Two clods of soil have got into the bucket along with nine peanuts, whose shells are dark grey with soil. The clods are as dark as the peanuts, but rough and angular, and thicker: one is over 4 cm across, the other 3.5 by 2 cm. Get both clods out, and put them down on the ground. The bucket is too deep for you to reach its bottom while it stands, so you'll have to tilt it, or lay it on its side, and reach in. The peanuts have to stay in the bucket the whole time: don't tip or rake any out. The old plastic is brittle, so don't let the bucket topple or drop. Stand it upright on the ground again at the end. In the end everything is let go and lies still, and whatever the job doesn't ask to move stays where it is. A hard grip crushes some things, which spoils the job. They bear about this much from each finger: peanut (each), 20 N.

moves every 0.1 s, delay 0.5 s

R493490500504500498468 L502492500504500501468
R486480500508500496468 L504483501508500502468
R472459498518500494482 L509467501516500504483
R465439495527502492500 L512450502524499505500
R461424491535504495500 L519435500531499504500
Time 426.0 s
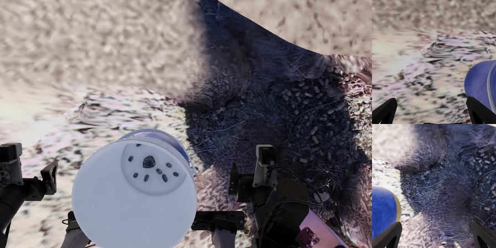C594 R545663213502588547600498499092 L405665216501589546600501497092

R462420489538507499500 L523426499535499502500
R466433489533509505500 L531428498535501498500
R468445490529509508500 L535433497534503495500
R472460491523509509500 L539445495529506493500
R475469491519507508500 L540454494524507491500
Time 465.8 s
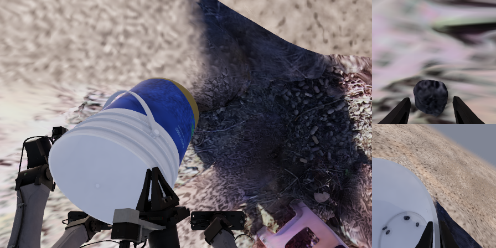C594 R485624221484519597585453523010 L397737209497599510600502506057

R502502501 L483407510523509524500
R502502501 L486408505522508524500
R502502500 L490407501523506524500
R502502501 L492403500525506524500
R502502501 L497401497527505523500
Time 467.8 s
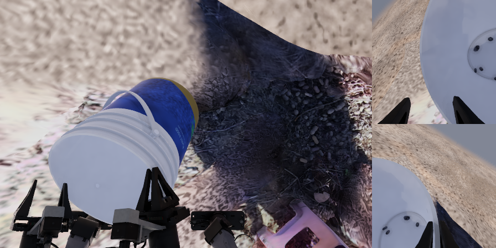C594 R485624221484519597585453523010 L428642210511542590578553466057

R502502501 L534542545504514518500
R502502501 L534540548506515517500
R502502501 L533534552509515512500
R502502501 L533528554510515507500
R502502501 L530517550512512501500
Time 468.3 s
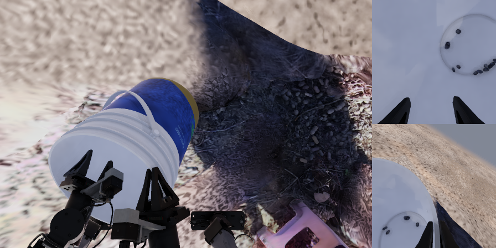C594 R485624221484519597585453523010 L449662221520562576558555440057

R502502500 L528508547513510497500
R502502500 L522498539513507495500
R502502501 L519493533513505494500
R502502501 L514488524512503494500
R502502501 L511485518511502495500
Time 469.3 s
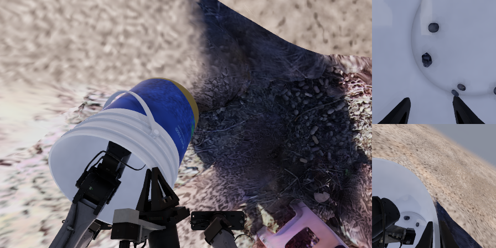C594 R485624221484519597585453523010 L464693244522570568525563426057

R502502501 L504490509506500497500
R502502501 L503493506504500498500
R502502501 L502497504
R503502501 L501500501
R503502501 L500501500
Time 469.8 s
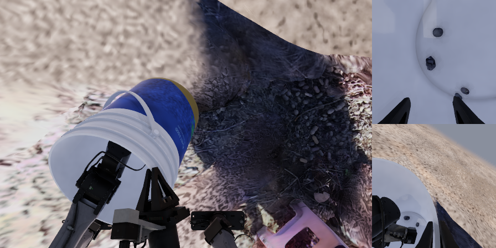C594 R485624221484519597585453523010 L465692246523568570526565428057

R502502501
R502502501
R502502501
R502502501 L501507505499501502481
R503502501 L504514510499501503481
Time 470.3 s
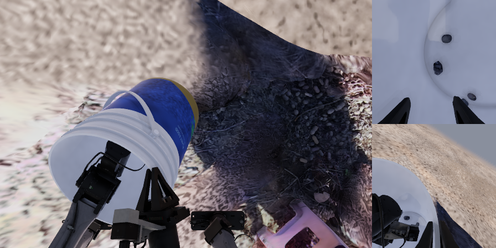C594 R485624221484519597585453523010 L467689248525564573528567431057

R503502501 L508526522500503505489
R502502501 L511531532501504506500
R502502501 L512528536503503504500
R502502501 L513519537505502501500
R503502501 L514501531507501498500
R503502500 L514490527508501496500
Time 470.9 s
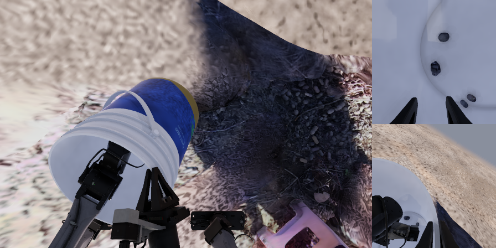C594 R485624221484519597585453524010 L467694249524566571525567430038

R501502500 L512488523507501496500
L511489522507501496500
L510489520507501496500
R498501500 L511491517506501497500
R497502500 L512494510504502498500
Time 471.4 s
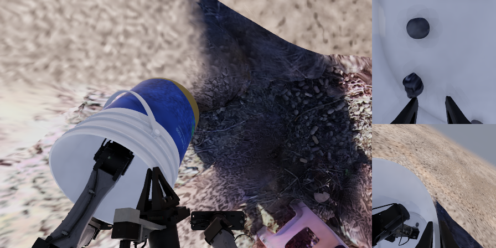C594 R486624221485519597586453522010 L469710257521571567518565426037

R498501500 L512494505502502499500
R498501500 L510495502
L509496500
L507497500
L505498499
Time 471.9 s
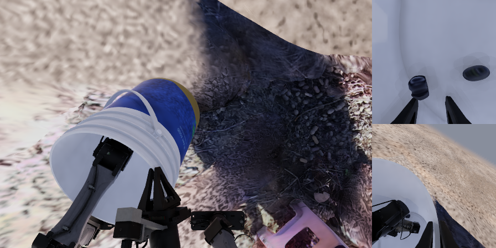C594 R486624221486519597586454521010 L468708262520567572521568430037

L503499499
L502499499
L502499500
L502499500
L502499500
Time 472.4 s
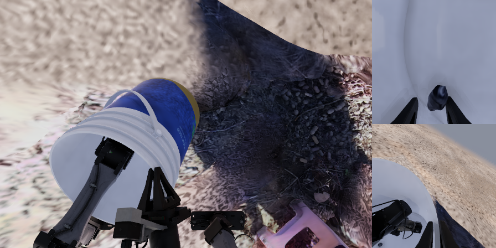C594 R486624221486519597586454521010 L470707263522566572520569431037

hold
L498500500
L497500500
L497500500
L498500500
L498500500
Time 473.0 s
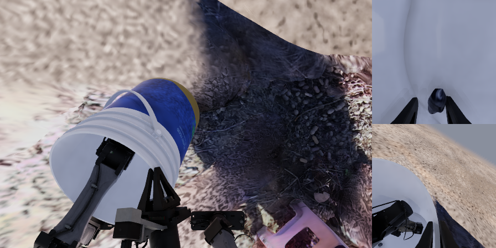C594 R486624221486519597586454522010 L472707263523566572519569431037

L498500501500499499495
L498501501500500499495
L498501501500500500494
L497501501500499500494
L496501501500499501494
L496501502500499501494
R502500500 L496501502500499501494
R503500500 L498501501500499501494
R503500500 L497498499500500501494
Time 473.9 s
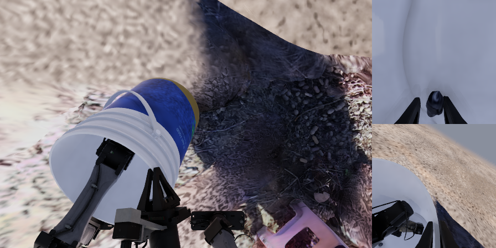C594 R486624221485519597586454522010 L472707262524566571520569430030

R503500500 L496494497500499501495
R502501501 L494490492500500501495
R503501501 L493485488500500502507
R503500500 L491479481501502506500
R503500500 L488474473501505510500
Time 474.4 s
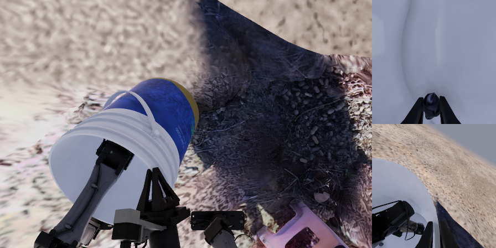C594 R485624221484519597586454523010 L472707262524566571520568430022

R504500501 L483461467503506514500
R504500501 L480455462505508517500
R505500501499503501490 L477454468506505514500
R505500501500503501490 L475456476508502511500
R506499500500503502490 L476469483506499508500
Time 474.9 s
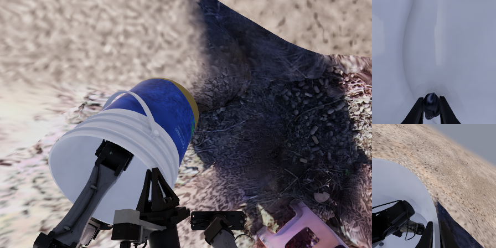C594 R485624221483519597585454524010 L472705262524566571519569430021

R506499500500503502490 L479478488505498506500
R505500501499503501490 L483488490502498506500
R505501502499504501490 L485494490500498505500
R506500501499504501490 L486497490500498505500
R507499501500504502490 L487496491500498505500
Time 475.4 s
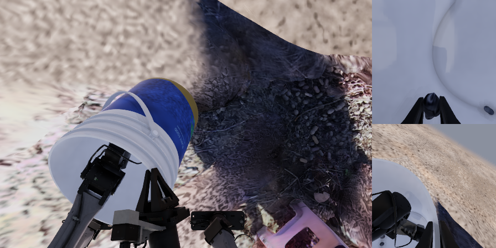C594 R485624221482519596585454525010 L469686254525559577509577437021

R507499501500504502490 L487496491500498505500
R507500501500504501490 L487496491500498505500
R506500501500504501490 L489497492500498504500
R506500502500504501490 L492500494500499503500
R505501502500504501490 L495504497
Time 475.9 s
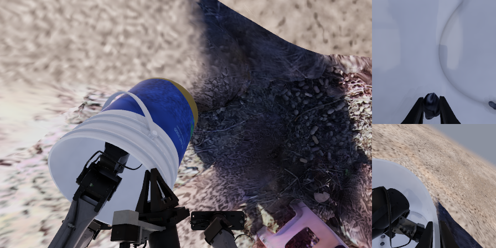C594 R485624221482520596585454526010 L468683254525557578508579440021

R505501502500504501490 L498505499
R506500502500504501490 L499503500
R506500502500504501490
R506500502500504501490
R506500502500504501490
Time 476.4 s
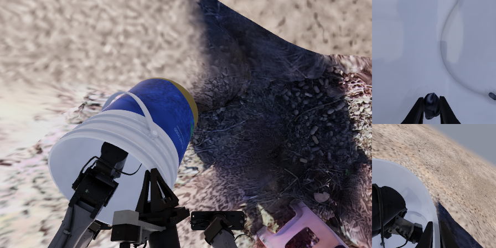C594 R485624221482520596585454526010 L465681252522557579507580441021

R506500502500504501490
R506500502500504501490
R506500502500504501490
R506500502500504501490 L499496496500502502500
R506500502500504501490 L497493492501504505500
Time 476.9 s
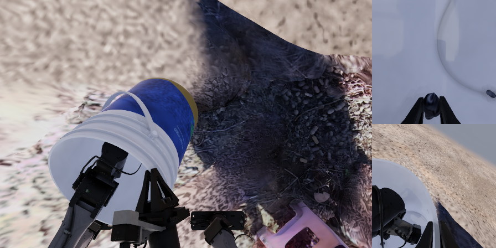C594 R485624221482520596585454526010 L465682251521558579505580440021

R506500502500504501490 L492484479503510512500
R506500502500504501490 L487476468504516518500
R506500501500504501490 L483462457508520522500
R506500502500504501490 L482453452510523524500
R506500502500504501490 L480447451512521521500
R505500502500504501490 L480444452512519518500
R506500502500504501490 L477440457512513509500
R506500501500504501490 L473434461513508502500
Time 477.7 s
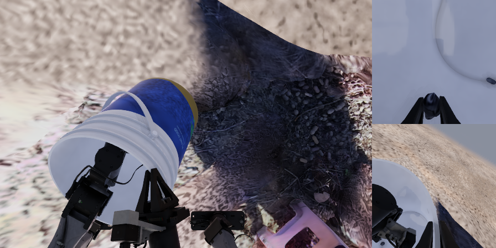C594 R485624221482520596585454526010 L461676246522557580492582444021

R506500501500504501490 L464434465512499492500
R506500502500504501490 L460438468510493485500
R506500502500504501490 L459452476506487479500
R506500502500504501490 L461463482502483474500
R506500502500504501490 L463478490499481471500
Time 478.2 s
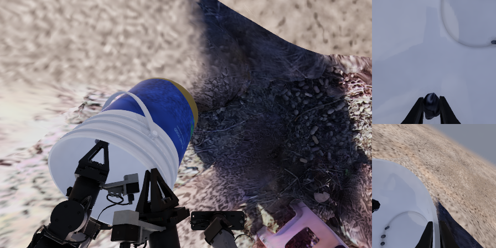C594 R485624220482520596585454526010 L450653229526545585467587464021

R506500502500504501490 L464486496498480470500
R506500502500504501490 L464494500497478469500
R506500502500504501490 L465498503497478469500
R506500501500504501490 L465503506498477469500
R506500502500504501490 L464509510497477470500
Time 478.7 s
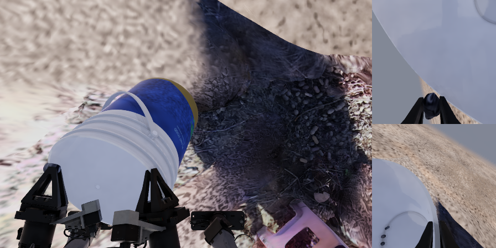C594 R485624220482520596585454526010 L430633219515530594489595472021

R506500502500504501490 L465518514496477470500
R506500502500504501490 L465528517494476470500
R506500502500504501490 L465541520491477471500
R506500502500504501490 L465552521489477472500
R506500502500504501490 L469569522484481475500
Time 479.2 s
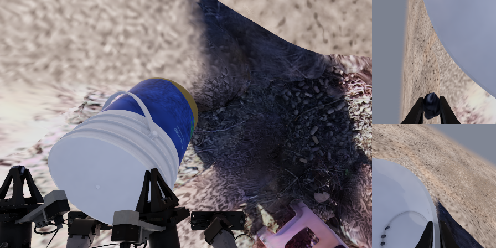C594 R485624220482520596585454526010 L412634219491532594530591472021

R506500501500504501490 L476576521481486478500
R506500502500504501490 L486583520478493483500
R506500502500504501490 L494586519477499486500
R505500502500504501490 L503588515476505489500
R506500502500504501490 L508586513476509490500
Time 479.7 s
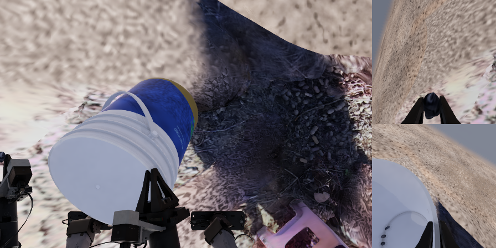C594 R485624220482520596585454526010 L394647225471547583563575480021

R506500501500504501490 L512583511477513492500
R506499501500504501490 L515582510477516494500
R506500502500504501490 L518582508478519494500
R506500502500504501490 L521583506479521494500
R506499501500504501490 L524579503481522494500
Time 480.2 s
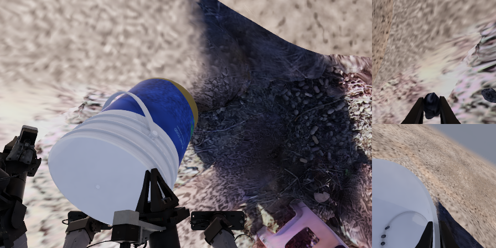C594 R485624220482520596585454526010 L387681230473575560576555465021

R505499501500503501490 L527575501483523494500
R504499501 L526560501487520494500
R504499501 L522548501491517494500
R503499501 L519535501494514494500
R503499501 L518529500495511494500
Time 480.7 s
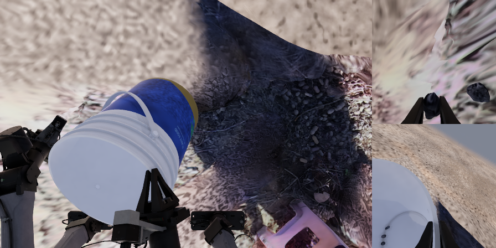C594 R485624220482520596586455525010 L390714230485593534571533438021

R502499501 L516521499496509495500
R502499501 L515516498496506495500
R502499501 L513511498497505495500
R502499501 L513510498496504495500
R501499501 L513511497496504495500
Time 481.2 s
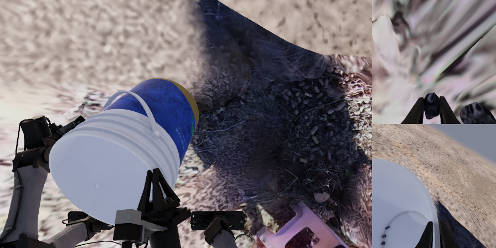C594 R486624220484520597586455524010 L394734229493597521559521422021

L513511497496503495500
R501499501 L511508497497503496500
R502499501 L507504498498501497500
R501499501 L503501498
L501501498
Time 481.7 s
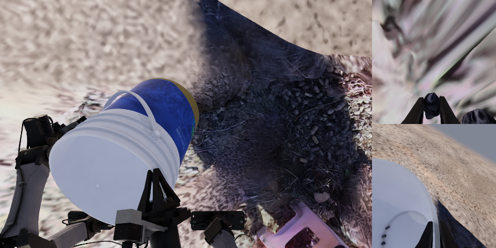C594 R486624220484520597586456524010 L395736230494598521556521420021

hold
hold
R501499501
R501499501
R503499503 L499500500500500500520
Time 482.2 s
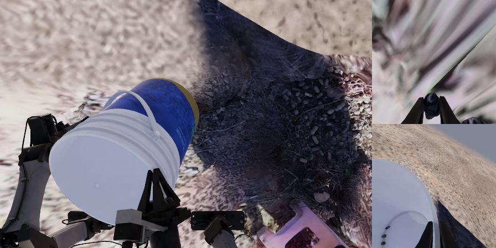C594 R486624220484520597586456524010 L398738230498598519555517418021

R504499504 L499500500500500500520
R506500507499500501490 L500499500500500500512
R505500510
R507500513497499502490 L499492501
R507500516497498502490 L499484501
R509501521496498502490 L499467501
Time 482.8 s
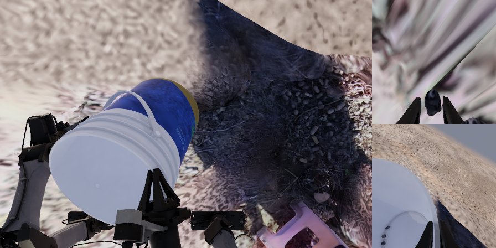C594 R486624220484520597587456524010 L398738230498598519555517418035

R510502524495497503490 L499451501
R511504529494496503490 L500440501
R512505532493495504490 L500436499
R514507536492494505490 L501443495
R514509538491494505490 L501452491
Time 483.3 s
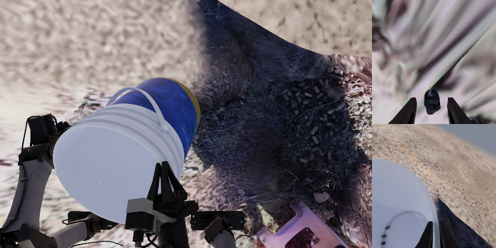C594 R491624224485524596589461523010 L398738229499598518555515418041

R514510539491493505490 L502464488
R513510538491491506490 L502470488
R512513537491490506490 L501476491
R510514535491490507490 L500480494
R506511531492489506490 L500482497
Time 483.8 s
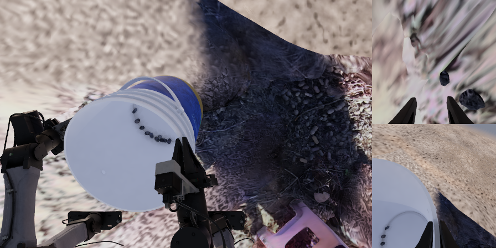C594 R501628237487534593593472523010 L398720233498598520555518418041

R504508529493488506490 L500483498503500501500
R501506524494488505490 L500483499503500501500
R499505520495488505490 L499483499504500501500
R496502515497489504490 L499485500503500501500
R494499511499489504490 L499490500
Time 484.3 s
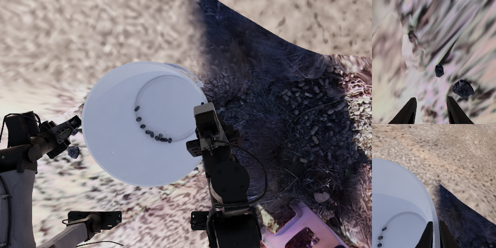C594 R514635254486547587596486524010 L398715230499599516555514417041

R492497507500489503490 L500497500
R494499509500490503490
R495499510501492502490 L500502499
R495500510501493501490 L499502500
R495500509502494501490
